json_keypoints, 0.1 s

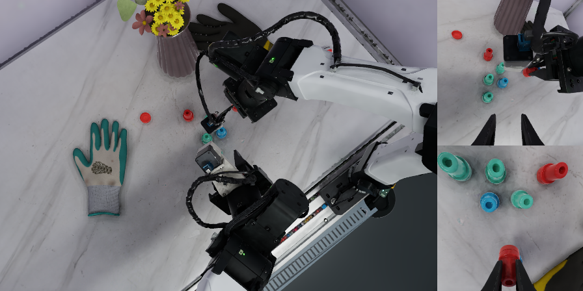R 297 -175 77, 17 13 -98, 99 1 17, 17. L 201 -75 146, 72 -31 -63, -10 -93 35, 30. Camera 151 -5 773, 14 -11 -98, -61 -79 0
{"right": {"points": [276.8, -190.3, 193.8, 278.9, -174.8, 73.4, 315.1, -174.4, 79.7]}, "left": {"points": [115.2, -38.2, 221.5, 198.6, -98.5, 154.9, 203.5, -51.7, 137.5]}}

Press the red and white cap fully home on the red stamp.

{"right": {"points": [282.1, -182.8, 167.6, 273.2, -186.9, 47.5, 295.5, -184.5, 47.8]}, "left": {"points": [103.2, -53.0, 220.8, 208.9, -88.7, 170.0, 198.4, -47.6, 143.9]}}
